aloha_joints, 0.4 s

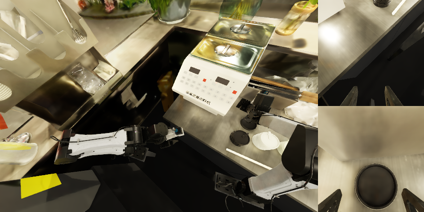R joints -2 113 60 7 13 11, 486 -363 48, 68 -24 -69, -32 -95 1, 93. L joints -61 58 32 -21 3 3, 141 49 128, 30 -62 -73, -90 -44 0, 42. Camera 34 15 729, 40 27 -88, 30 -94 -15
[-1.056, 1.017, 0.565, -0.358, 0.044, 0.044, 0.44, -0.033, 1.972, 1.052, 0.131, 0.218, 0.191, 0.99]

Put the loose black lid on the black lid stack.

[-1.056, 1.017, 0.565, -0.358, 0.044, 0.044, 0.45, -0.059, 2.038, 1.048, 0.219, 0.197, 0.177, 1.00]
